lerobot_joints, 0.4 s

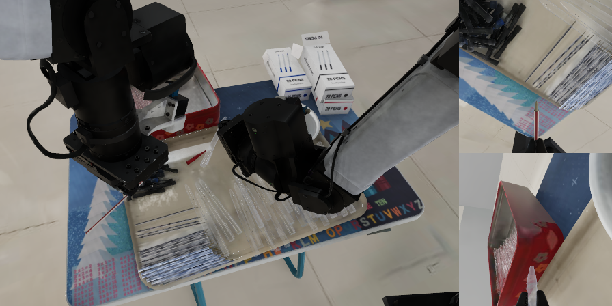R joints 52 113 38 51 24 83, 334 7 62, 83 41 -37, -19 -41 -89, 9. L joints -44 85 65 -73 0 -7, 170 145 124, -3 3 -100, -61 -80 -1, 2. Camera -72 42 491, 63 -7 -78, -7 -100 4
{"right_j1.pos": 51.9, "right_j2.pos": 112.9, "right_j3.pos": 38.5, "right_j4.pos": 50.6, "right_j5.pos": 23.6, "right_j6.pos": 83.4, "right_grip.pos": 9, "left_j1.pos": -43.8, "left_j2.pos": 84.5, "left_j3.pos": 64.7, "left_j4.pos": -72.5, "left_j5.pos": 0.2, "left_j6.pos": -7.0, "left_grip.pos": 2}

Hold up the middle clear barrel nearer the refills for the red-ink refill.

{"right_j1.pos": 52.1, "right_j2.pos": 119.7, "right_j3.pos": 39.8, "right_j4.pos": 69.6, "right_j5.pos": 28.7, "right_j6.pos": 88.0, "right_grip.pos": 0, "left_j1.pos": -44.5, "left_j2.pos": 94.5, "left_j3.pos": 75.4, "left_j4.pos": -71.3, "left_j5.pos": 0.3, "left_j6.pos": -13.6, "left_grip.pos": 0}
